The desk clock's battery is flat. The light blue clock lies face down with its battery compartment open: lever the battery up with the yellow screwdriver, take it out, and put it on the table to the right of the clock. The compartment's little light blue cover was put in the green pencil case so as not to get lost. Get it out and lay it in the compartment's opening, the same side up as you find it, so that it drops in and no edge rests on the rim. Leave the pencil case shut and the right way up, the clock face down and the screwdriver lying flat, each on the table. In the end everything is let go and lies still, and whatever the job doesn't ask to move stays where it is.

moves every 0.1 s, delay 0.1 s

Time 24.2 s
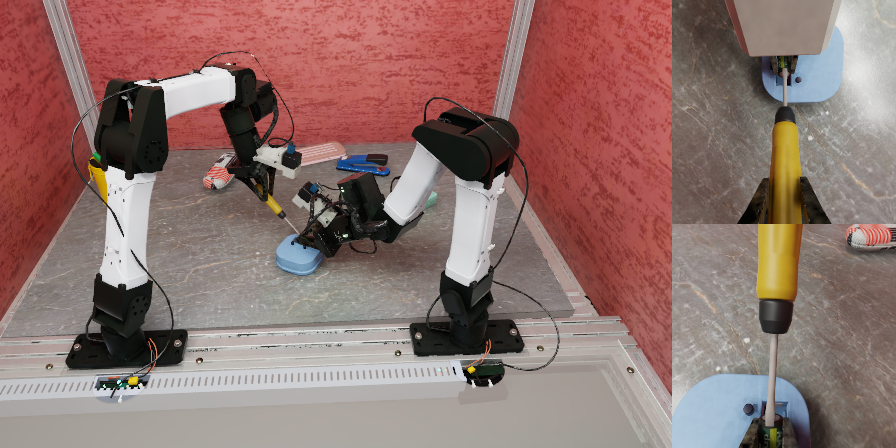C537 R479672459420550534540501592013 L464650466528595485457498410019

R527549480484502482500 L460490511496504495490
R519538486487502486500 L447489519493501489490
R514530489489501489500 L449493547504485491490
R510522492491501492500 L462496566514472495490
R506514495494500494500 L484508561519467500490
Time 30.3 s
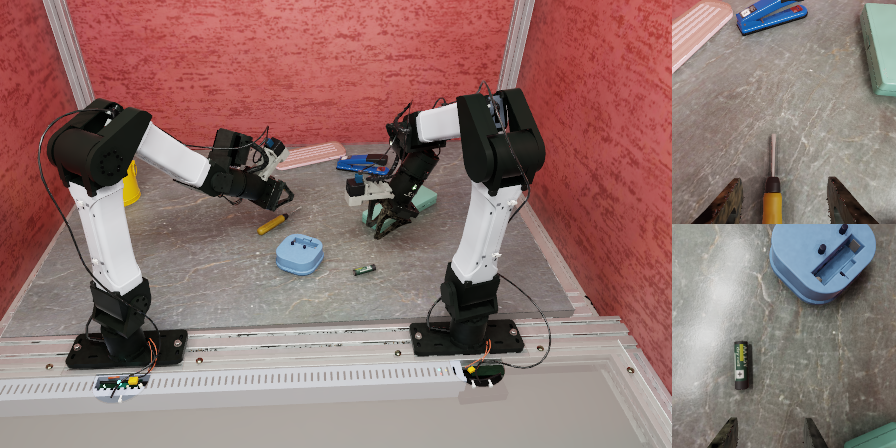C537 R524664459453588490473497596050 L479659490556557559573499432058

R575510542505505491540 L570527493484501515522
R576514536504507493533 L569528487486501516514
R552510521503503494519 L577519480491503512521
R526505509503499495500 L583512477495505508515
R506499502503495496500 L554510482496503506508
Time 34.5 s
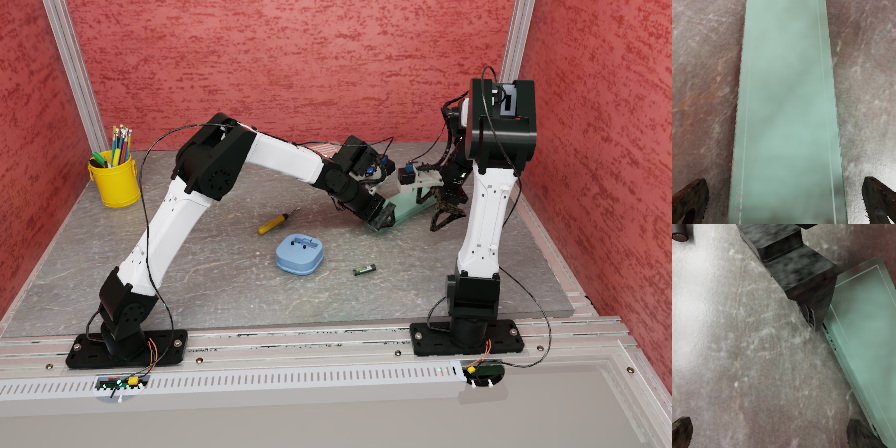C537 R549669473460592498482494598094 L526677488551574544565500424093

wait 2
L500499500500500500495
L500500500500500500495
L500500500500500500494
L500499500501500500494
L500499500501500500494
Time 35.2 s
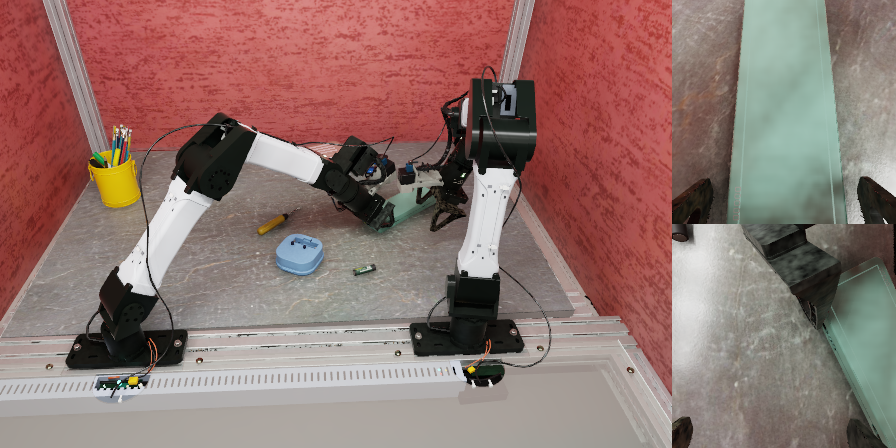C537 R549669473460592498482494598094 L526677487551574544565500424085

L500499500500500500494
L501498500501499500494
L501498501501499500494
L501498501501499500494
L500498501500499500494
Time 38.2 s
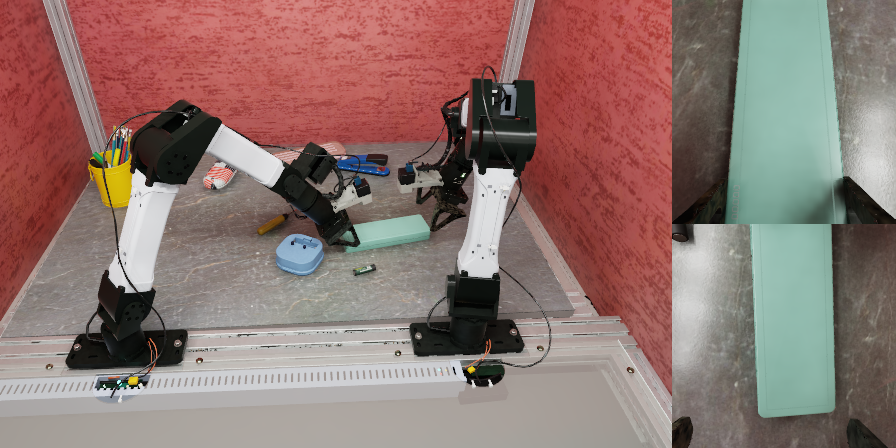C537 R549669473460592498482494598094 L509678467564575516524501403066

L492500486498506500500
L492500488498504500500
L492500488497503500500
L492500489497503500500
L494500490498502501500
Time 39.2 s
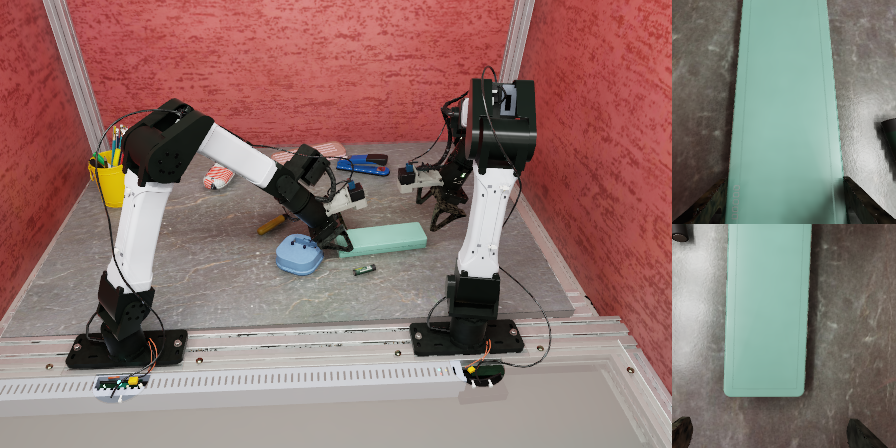C537 R549669473460592498482494598094 L507678464565575512519499402066

hold
hold
R491509501502501501500
R483517502503502501500
R478522499503501501500
R478522500503500500500
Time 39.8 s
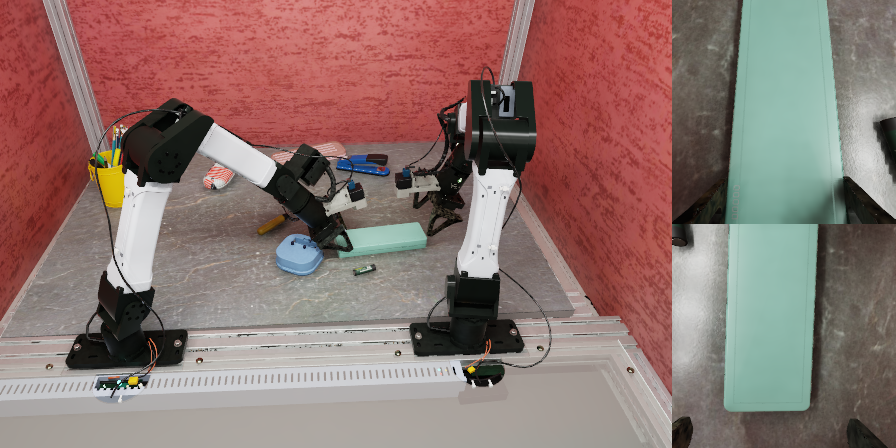C537 R545673470459591497482495598094 L507677464565575512519499402066

R487519504503500500500
R494518507
R499517507502501500500
R501518503499501499500
R501515502
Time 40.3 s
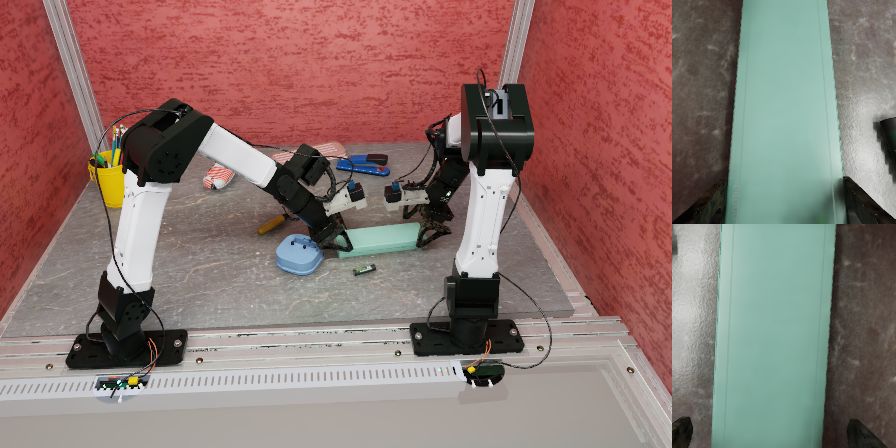C537 R542678470459591499481492598094 L507677464565575512519499402066

R501513501
R501510500
R501509500
R501509499
R501509499
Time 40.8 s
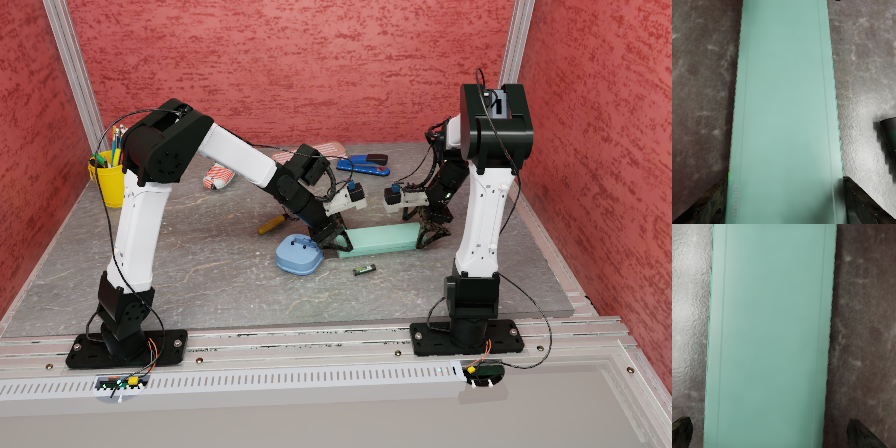C537 R542679471459591499481492598094 L507677464565575512519499402066

R501508499
R501506499
R501503500
hold
hold
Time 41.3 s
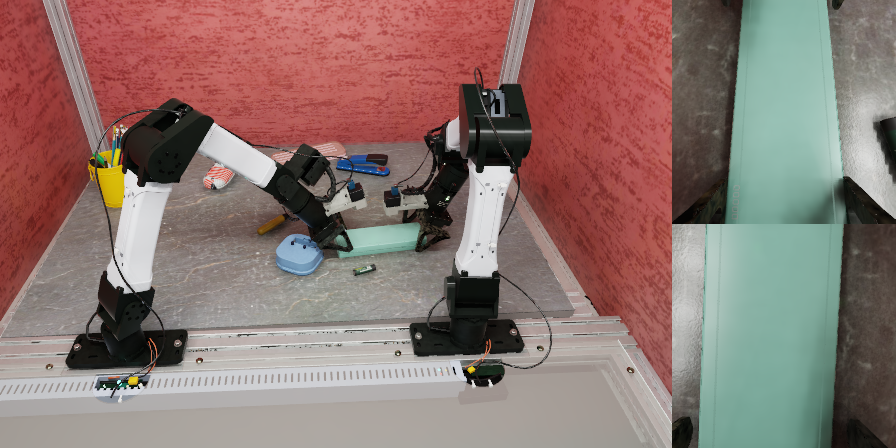C537 R542681471459591498482494598094 L507677464565575512519499402066

hold
R500500500500500500495
R500499500500500500495
R500499500500500500494
R500499500500500500494
R500499500500500500494
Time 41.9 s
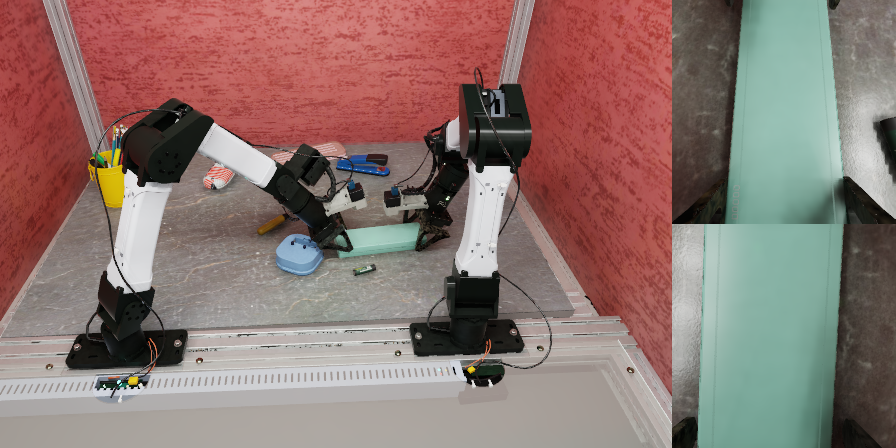C537 R543681471460591498482494598085 L507677464565575512519499402066

R500499500500500500494
R500499500500500500494
R500499500500500500494
R500499500500500500494
R500499500500500500494
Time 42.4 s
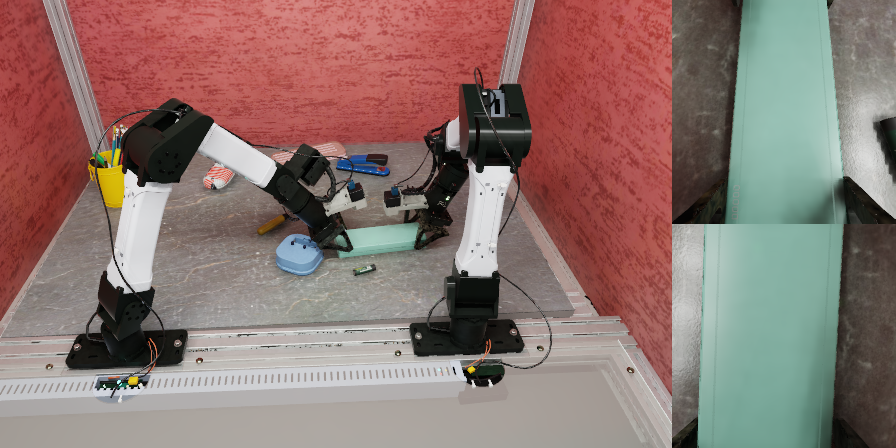C537 R543681471460591498482494598075 L507677464565575512519499402066

R500499500500500500494
R500499500500500500494
R500499500500500500494
R500499501501500500494
R500499501501500500495
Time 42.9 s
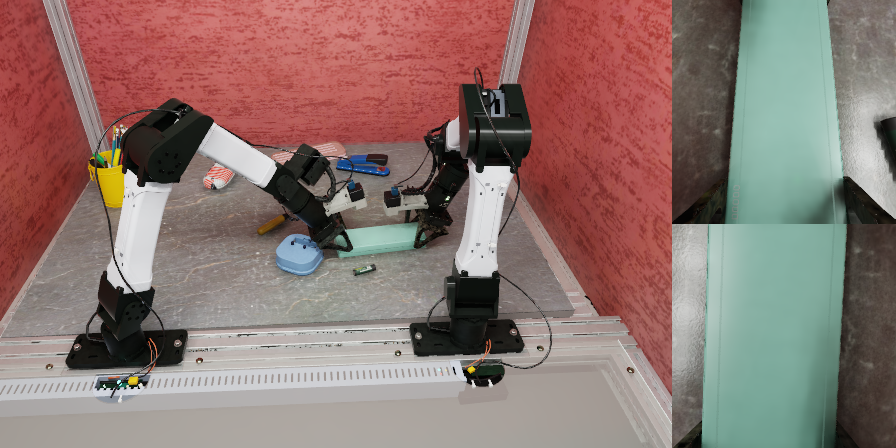C537 R543681470460591497482495598067 L507677464564576512519499402066

R500499501501500500495
R500499501500500500507
hold
hold
hold
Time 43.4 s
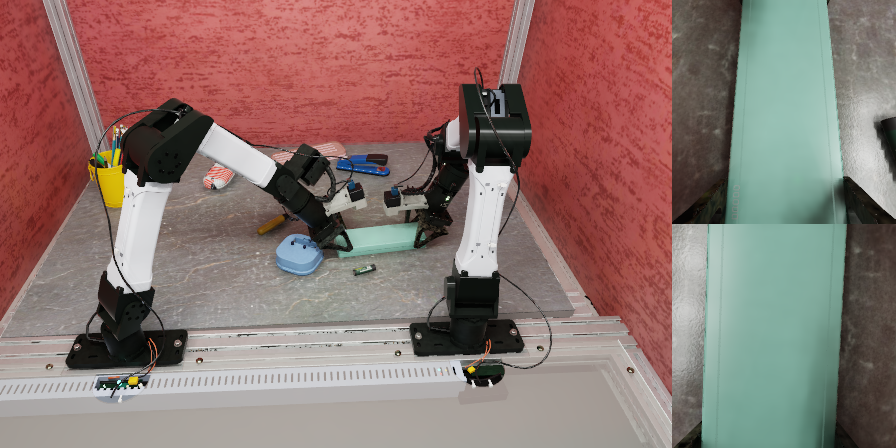C537 R543681470460591497482495598067 L507677464564576512519499402066

L501499493484501496490
L501498486468502493490
L501495488461502492490
R501500504 L502495492458501490490
R501500504 L501495493460500491490
R500500503503498500507 L501495494461499491490
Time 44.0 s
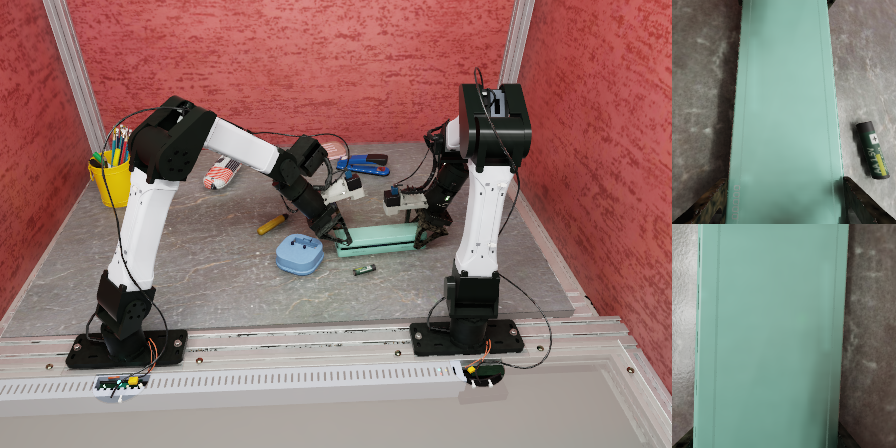C537 R543681470460592497484497599070 L507674465569571486517466407066

R500500503503498500500 L500495495462498492490
R499500502 L500495496462498492490
R499500501501498501507 L500495496463498492490
L499495497464497493490
R498500498 L499496497465498493490
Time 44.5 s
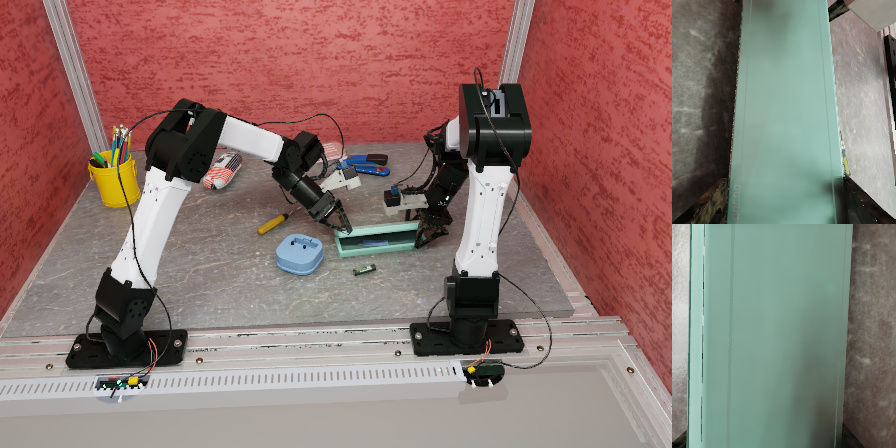C537 R543681471461592498483494598073 L507672466573561468516440422066

R498500498500499501507 L499497498467498494490
R498500498 L498498499468498494490
R498500497 L497499499469498494490
R498500496 L497501499470498494490
R498500496498500501507 L497502499471498494490
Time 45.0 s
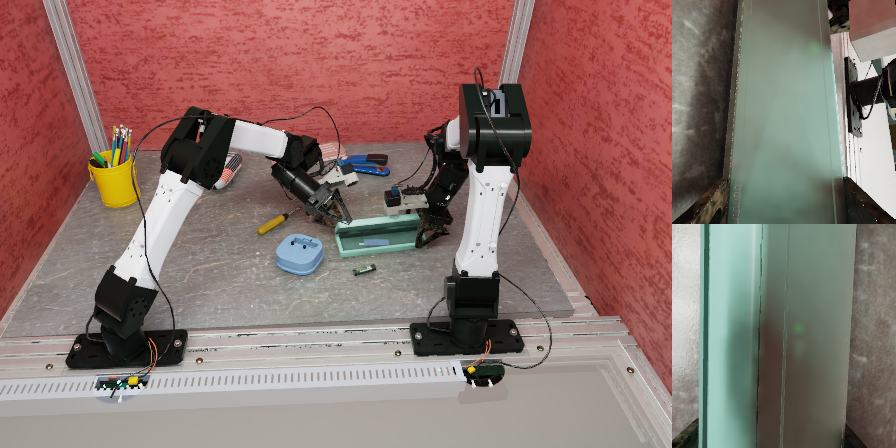C537 R543681472461592499482493598075 L507670468576547454513421441066

R498500496 L497502500472498495490
R497499496 L497502501473497495490
R497499496 L497504504477497495490
R497499496 L498507507481496495490
R497499496 L498508506484496496490
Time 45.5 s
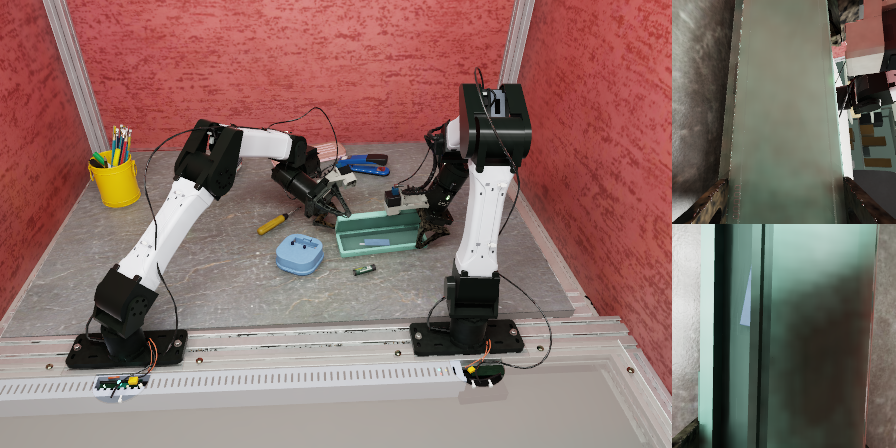C537 R544682472461592499482493598077 L507669470577533446510410458066

R497499496499500502507 L498508505488497497490
R497499496 L499508505490497497490
R497499496 L498508505490497497490
R497500496 L499509505491496497490
R498500497 L499509505492496497490
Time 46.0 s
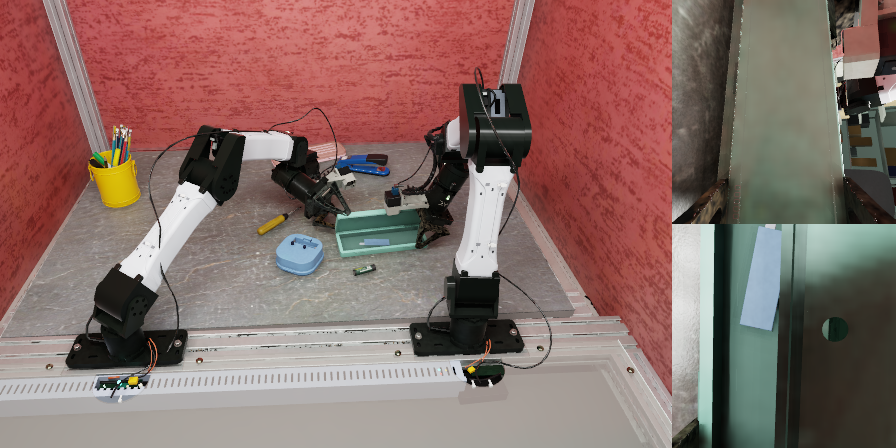C537 R543682472461592499482493598077 L507669470578531445509408462066

R498500497 L499509505493497497490
R498500497 L499509504494497498490
R498500497 L499509504495497498490
R498499497 L500509504497498499490
R502499504501501499518 L500509505499498500490
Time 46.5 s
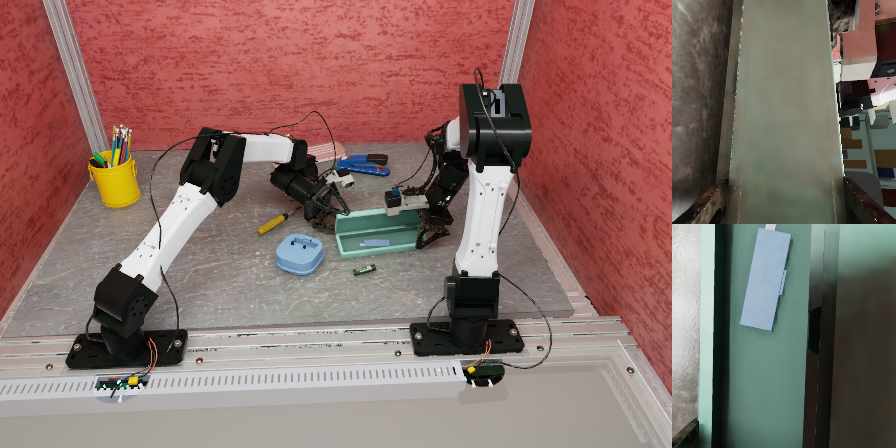C537 R543681471460592499481493598080 L507669470579527445508406465066

R506498510504501496518 L500509505502498501490
R510497512504502494511 L499509504503498501490
R515496516505504492500 L499507501504500501490
R518490510502504494500 L499502500505501502490
R522484505500503495500 L499502498505501502490
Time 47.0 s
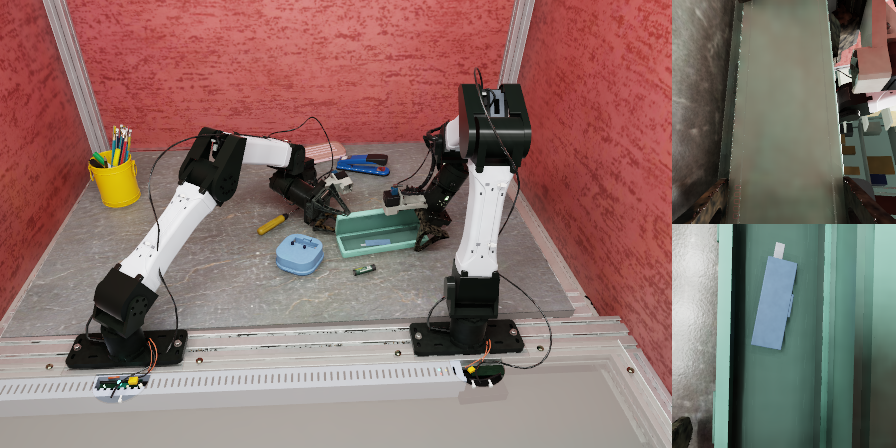C537 R541681471458591498479492597094 L507670471581524447508405469066

R532475506500503494500 L499502498505501502490
R541469508500504492500 L499502498506502503490
R542465515503514495500 L498502499506502503490
R538464522506523498500 L498502498507502503490
R530473513507532502500 L498502498507502503490
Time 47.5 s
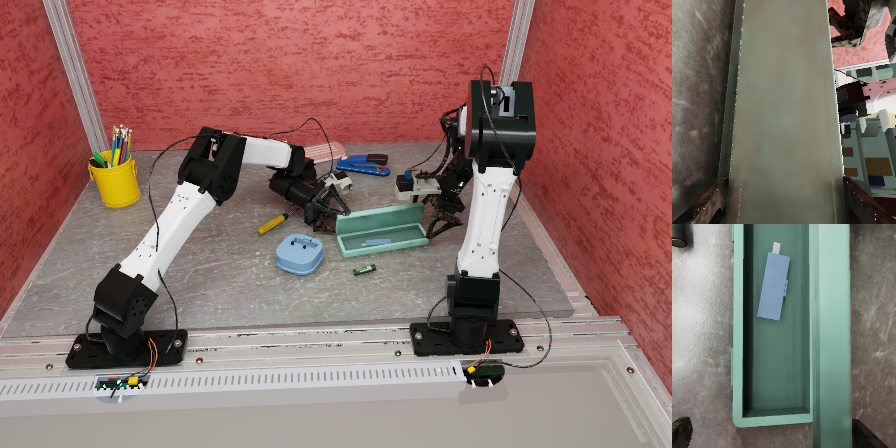C537 R549670472454589501485492599094 L507670471582523447507405470066

R524481506506539506500 L498502498507502503490
R521489497503543508500 L499502499506502503490
R520492497502545509500 L499502498504502502490
R519495500500545507500 L500502498
R517497501498544505500
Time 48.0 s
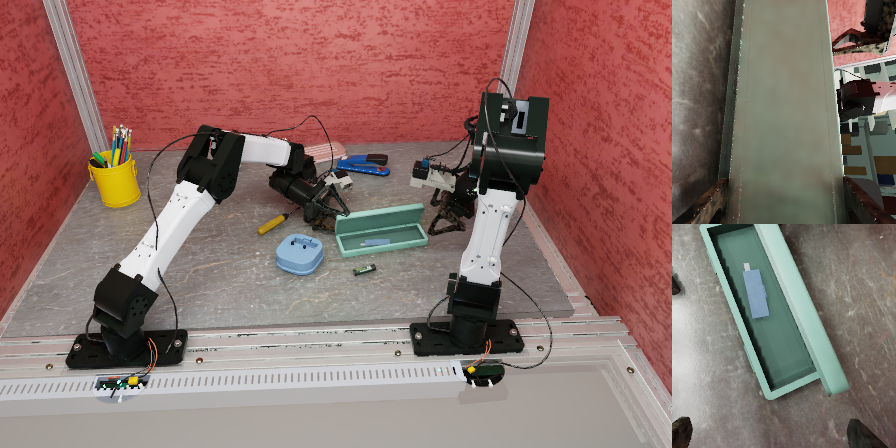C537 R551665464446581524534495594094 L507670471581527447508407465066

R515502502494542499500
R514506503491541493500
R511507505490540488500
R509507507490539484500
R507503511494540482500
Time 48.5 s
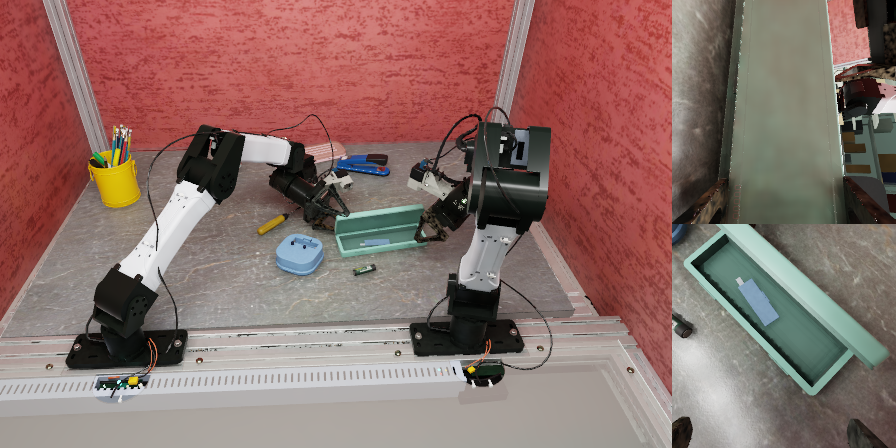C537 R545666457454585527560508579094 L507671471580528447509407464066

R507499516499541481500
R505494520506543483500
R505491524511546486500
R503489525517547491495
R500488526521547495495
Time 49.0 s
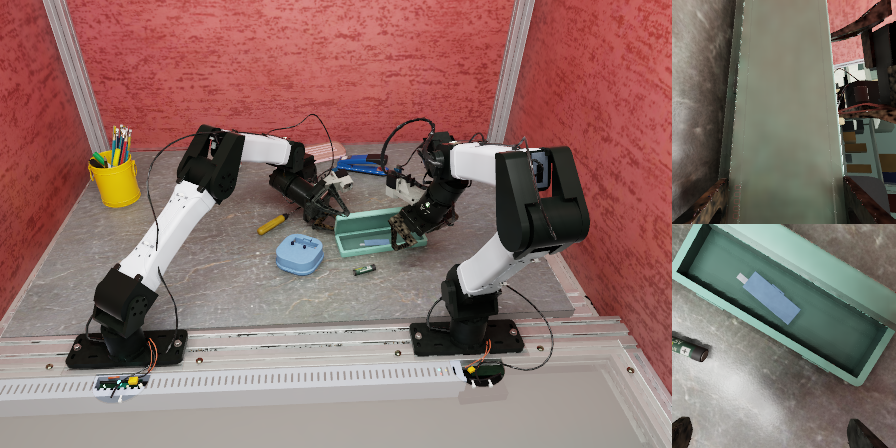C537 R537669452476592530580502560093 L507671471580528447509407463066

R497487525524547501494
R493484526526547507494
R488486520526539510494
R482487513524531512494
R490484519522525511494
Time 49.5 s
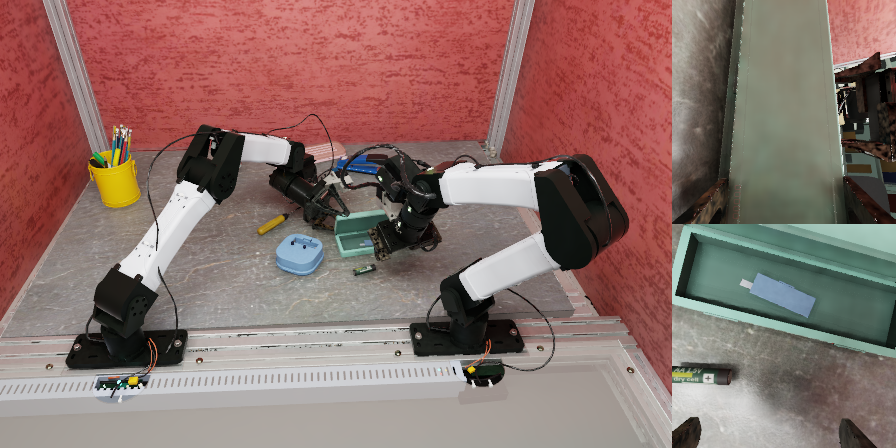C537 R529673445484589543593498538082 L507671471580528447509407463066

R497480528520523509494
R503476536519522508494
R502476535518518506495
R502477533517516505500
R501478532517514505500
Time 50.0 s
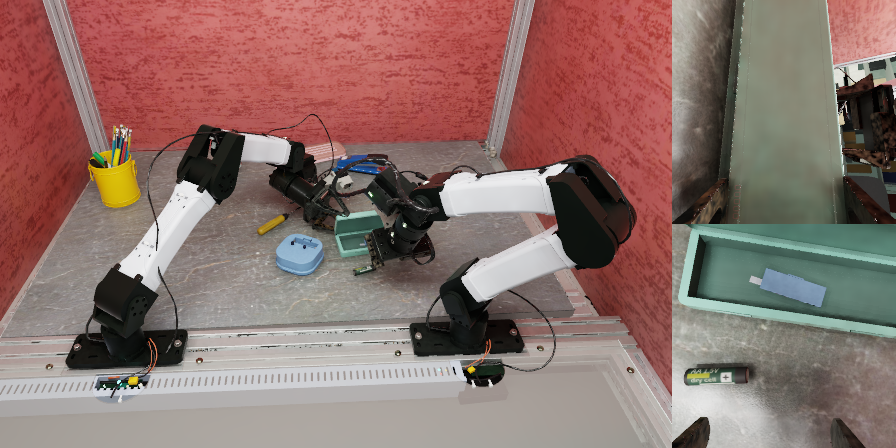C537 R528673445485586548596500529073 L507671471580528447509407463066

R501479529515512504500
R501481525513510503500
R501484520511507502500
R500487515509505501500
R500490511506503500500
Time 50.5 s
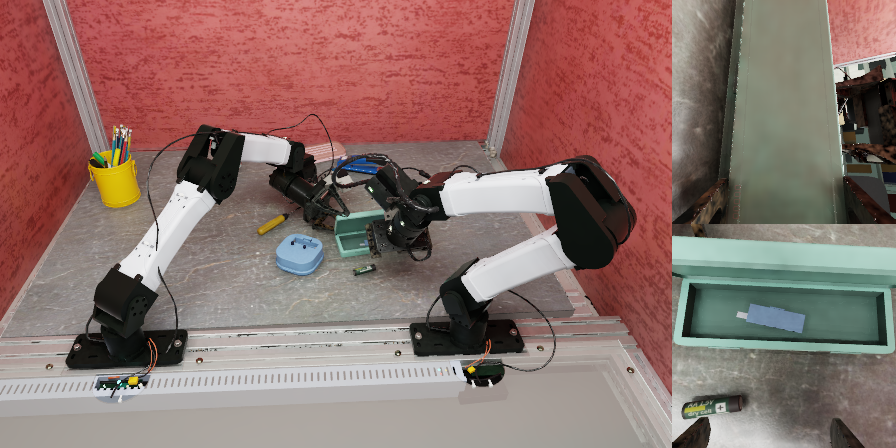C537 R528669451487580558598501520073 L507671471580528447509407463066

R500493506504501499500
R500497502
hold
R501503498
R500503498
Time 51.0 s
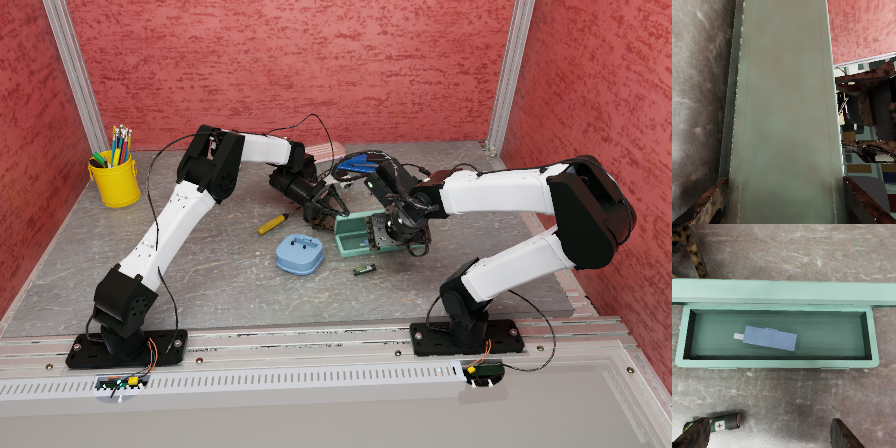C537 R528667453488578561598501518073 L507671471580528447509407463066

R500503498
R500503498
R500502498
R500502498
R500502498
R501502499
R501502499
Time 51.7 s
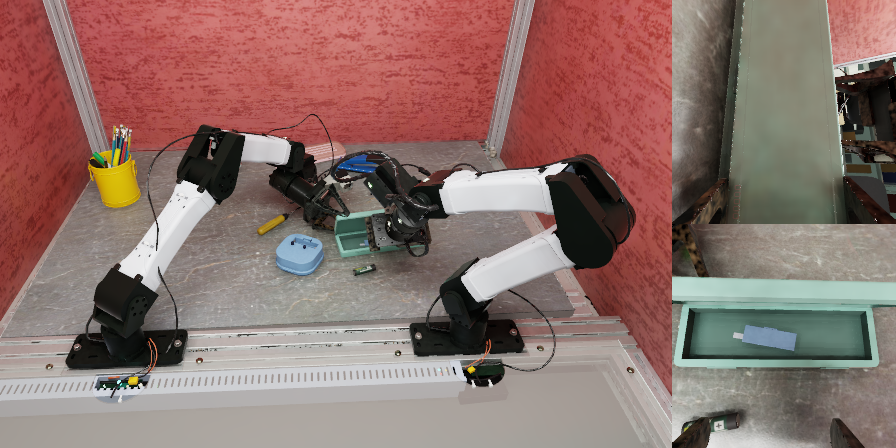C537 R528667453489578561598500518073 L507671471580528447509407464066

R500502498
R500502498
R491500511497502503500
R482499523496505505500
R479500533496507506500
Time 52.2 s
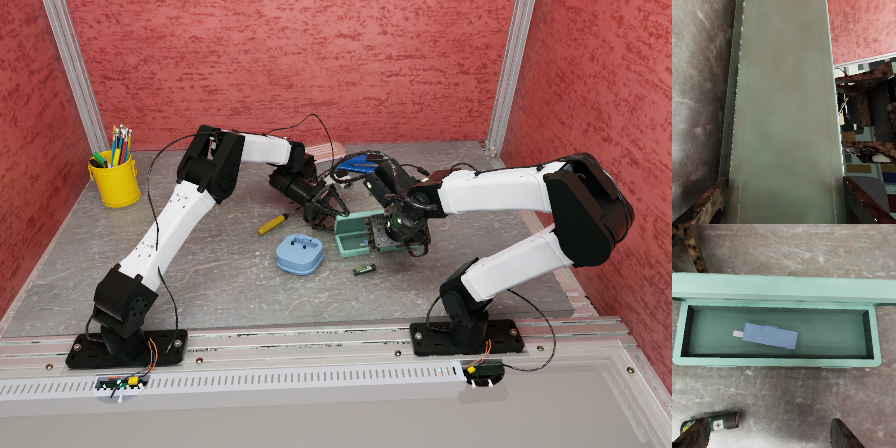C537 R528669454491581558599499517073 L507671471580528447509407464066

R477499537498507507500
R481502537499508507500
R483506537499508506500
R486509532500506505500
R489509528502504505500
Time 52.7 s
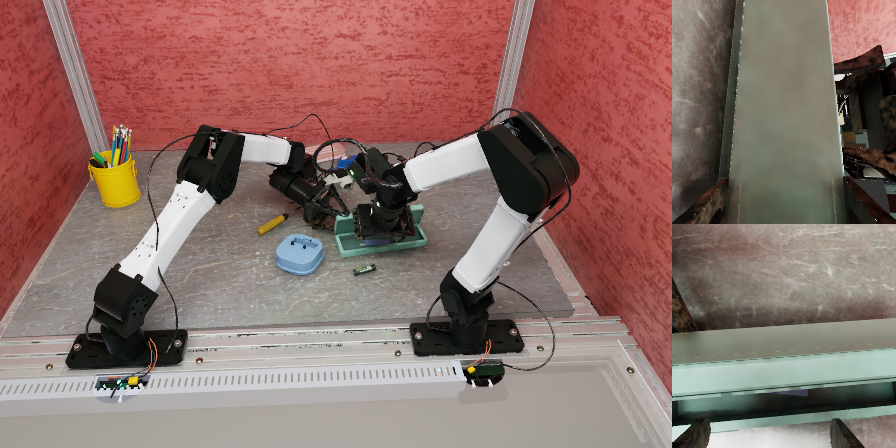C537 R523674467496585552600500508073 L507671471580528447509407464066

R494511518502503504500
R498514512501502502500
R501513507501502501500
R504513502500502499500
R504509501
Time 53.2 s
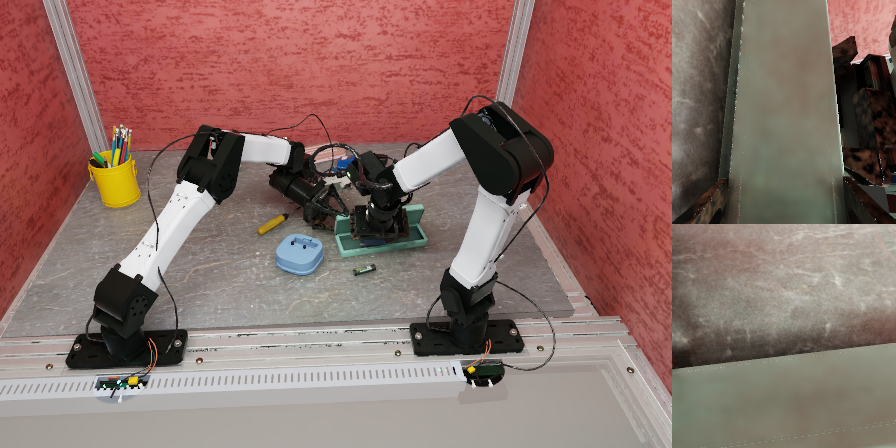C537 R522679470496585552600501506073 L507671471580528447509407464066

R503506501
R503504501
R503503501
R504504500
R504504500
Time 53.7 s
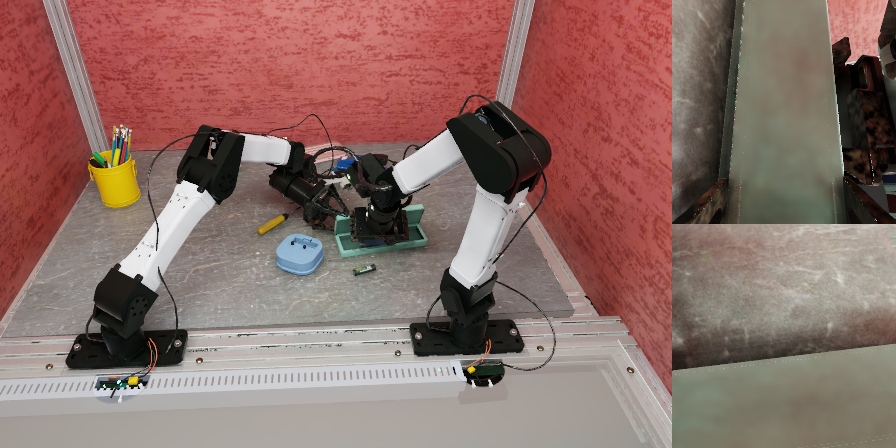C537 R522680471496585553600501506073 L507671471580528447509407464066

R504504500
R503502500
R502500501
hold
R502503500
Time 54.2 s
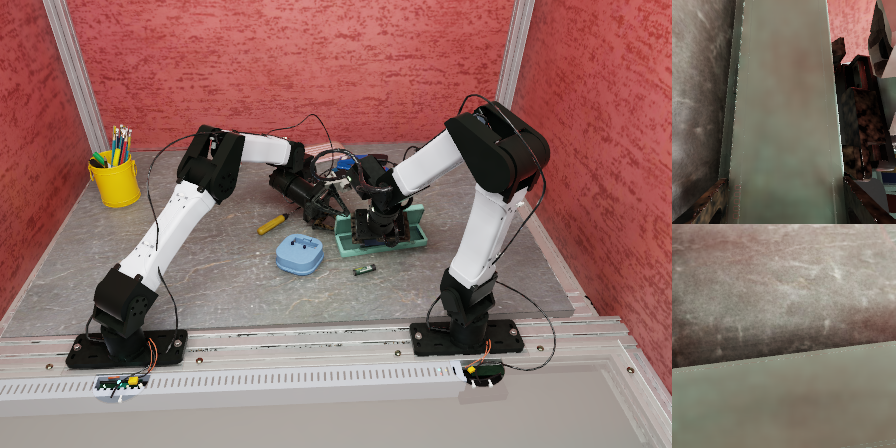C537 R523681471497585552600500505073 L507671471580528447509407464066

R502506498
R504510493497499499500
R504512489495499498500
R506515484492499498500
R508519479489498497500
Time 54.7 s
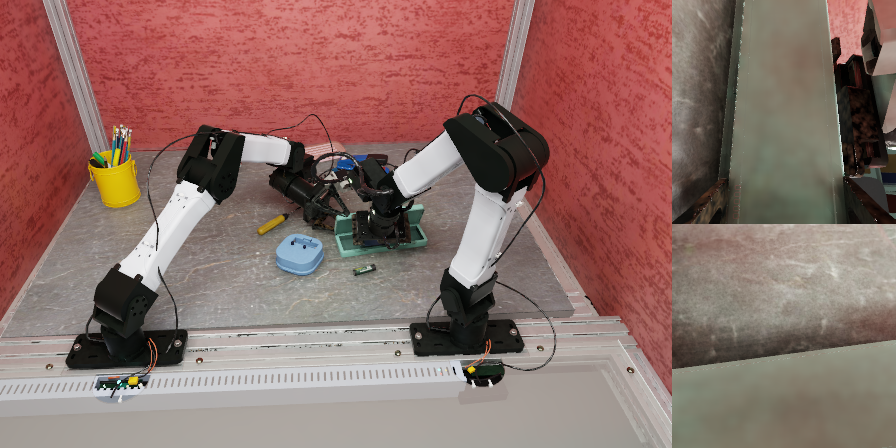C537 R524682471497584554600500505073 L507671471580528447509407464066

R508518479489498497495
R508518479489498497495
R507518479489498497495
R506518478489498497495
R505518478489498497495
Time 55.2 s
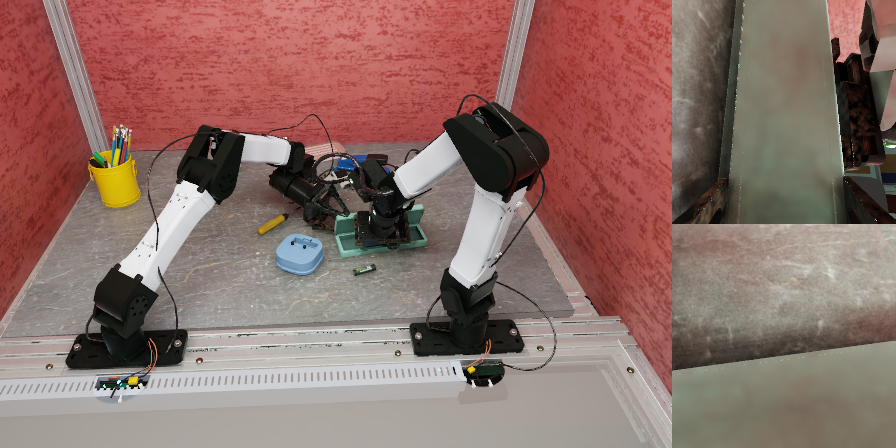C537 R524682471498584554600500505065 L507671471580528447509407464066

R506517478489498497495
R507517478489498497495
R507517479489498496495
R507517479489498496495
R508516481490499496495
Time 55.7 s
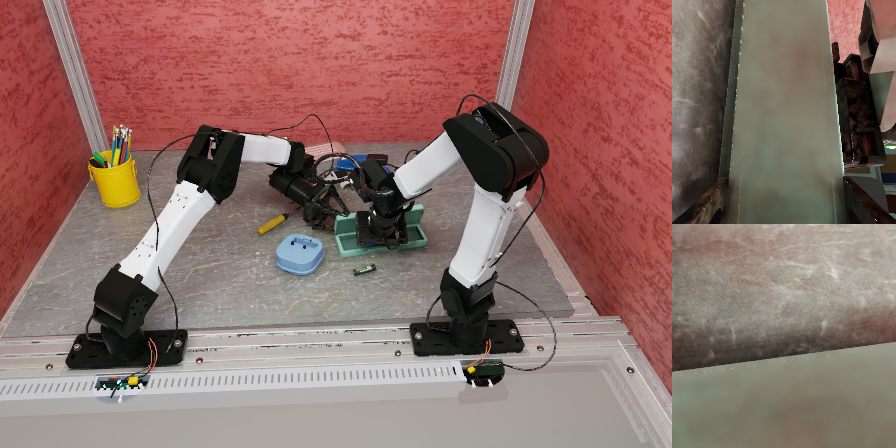C537 R524682471497584554600501505056 L507671471580528447509407464066

R508516481490499496495
R508516481490499496495
R508516481490499496495
R508516481490499496495
R508516481490499496508
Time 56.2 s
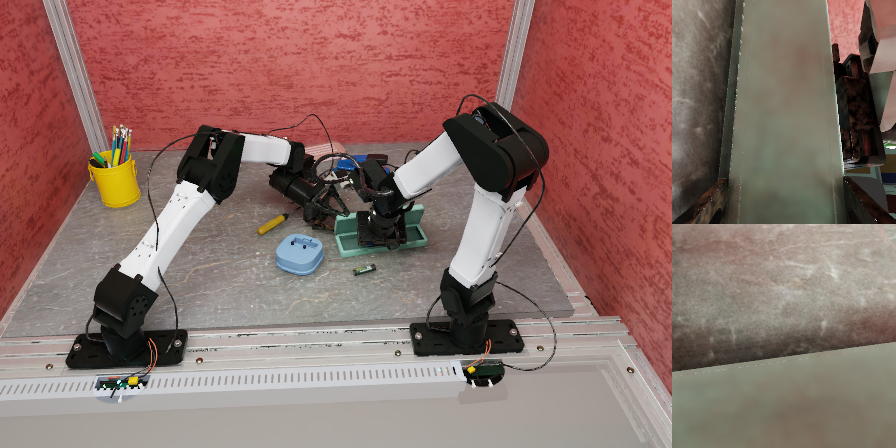C537 R524682471497584554600501505054 L507671471580528447509407464066

R508516481490499496500
R508515481490499496500
R508515481490499496500
R509516481490499496500
R509516481490499496500
R508516481490499496500
R508516481490499496500
R500499498498500499500
R492481516507501502500
R486472520508497504500
R481465523510494506500
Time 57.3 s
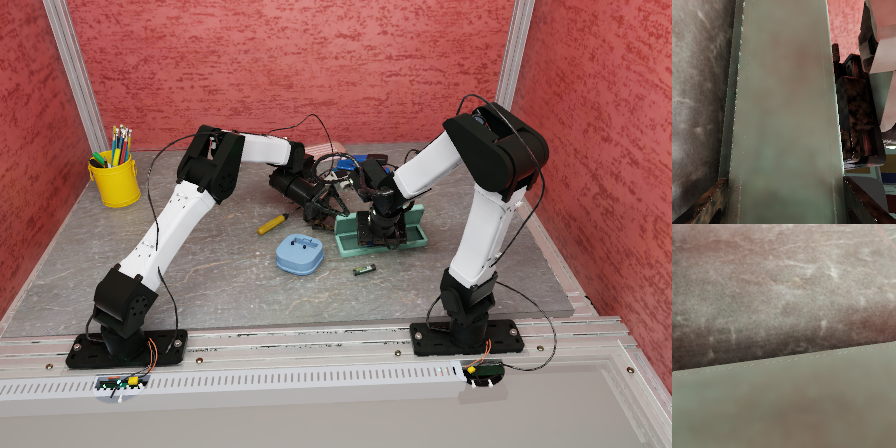C537 R524682471497585553600501505055 L507671471580528447509407464066

R482464519508490505500
R485466513506487504500
R488464513506487504500
R490464512507487504500
R493464509506491503500
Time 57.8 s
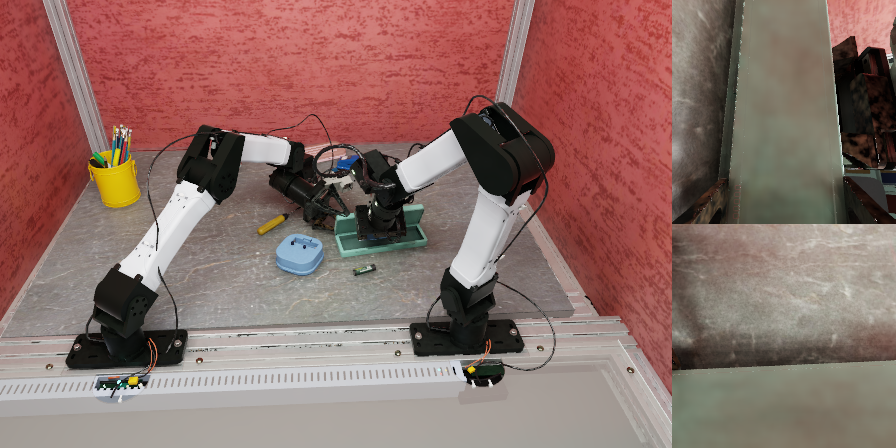C537 R522678472490585552599502516055 L507671471580528447509407464066

R496464506506494503500
R497462502506497502500
R500461500506499501500
R502462492505500500500
R506463486504501499500
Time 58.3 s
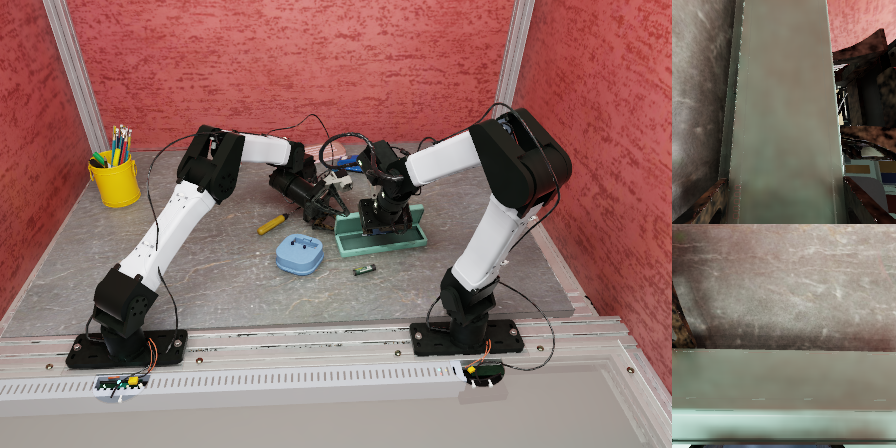C537 R524672468490586551598501519055 L507671471580528447509407464066

R510466476502501499500 L502503504507500501490
R514469470501501499500 L505506508514500501490
R514471468502500501500 L505506506519500502490
R514474467503499502500 L506505504525500504490
R511482477503500502500 L506505504530500506490
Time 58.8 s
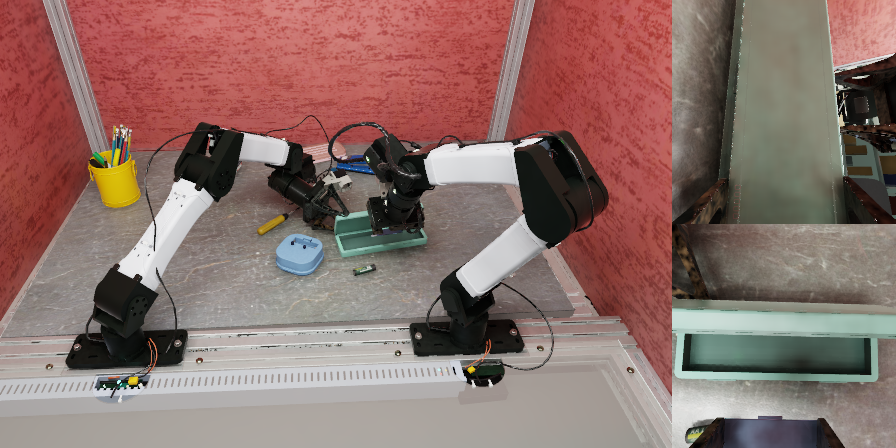C537 R529663454488586549598501522055 L506671471581531450508410456066

R507489489 L507506504532499508490
R503492499503502500500 L507506505533499508490
R500492503504501500500 L507505506533498508490
R499490505505501501500 L506505507534497508490
R498489506505501502500 L506504508536496508490
